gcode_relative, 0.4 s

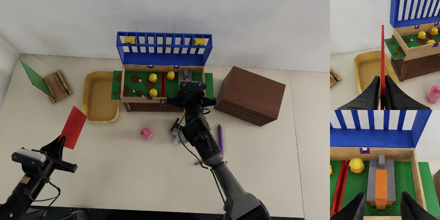R 487 -100 267, 77 3 -64, 3 -100 0, 39. L 275 290 333, 88 -21 -42, -24 -97 0, 4. Camera 195 -3 1002, 28 -2 -96, 5 -100 3

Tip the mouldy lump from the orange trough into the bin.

T1 G91 G1 X15.5 Y4.3 Z-14.0 A0.0 B-0.1 C0.4 S40.0
T2 G91 G1 X0.0 Y0.0 Z0.0 A0.0 B0.0 C0.0 S0.0
